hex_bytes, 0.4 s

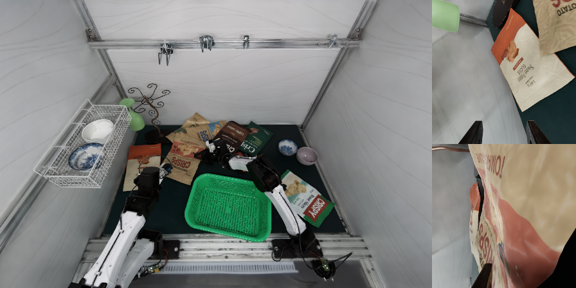R -111 855 605, -90 36 24, 39 91 11, 22. L -312 695 387, -45 51 73, 48 83 -29, 41. Camera 885, 0 77 64, 100 0 0

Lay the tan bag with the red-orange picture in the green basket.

80F7C580381C7F87E6D7D8008008008008008008BE
